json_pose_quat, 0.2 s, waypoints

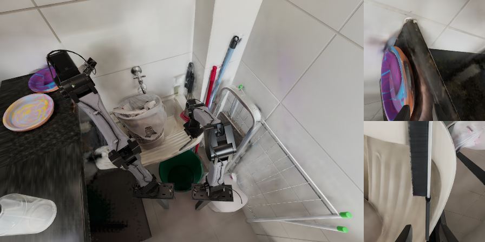R 298 -41 63, -5 8 -99, -71 -71 -2, 31. L 316 460 456, 55 65 -53, -10 -58 -81, 26. Camera -150 3 939, 53 1 -85, 3 -100 0
{"right": {"position": [0.298, -0.041, 0.063], "rotation": [0.029, -0.923, 0.382, 0.041], "gripper": 0.031}, "left": {"position": [0.316, 0.460, 0.456], "rotation": [0.423, -0.858, 0.172, -0.235], "gripper": 0.026}}

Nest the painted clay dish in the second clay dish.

{"right": {"position": [0.294, -0.043, 0.063], "rotation": [0.024, -0.922, 0.383, 0.047], "gripper": 0.030}, "left": {"position": [0.315, 0.458, 0.460], "rotation": [0.425, -0.857, 0.169, -0.238], "gripper": 0.025}}
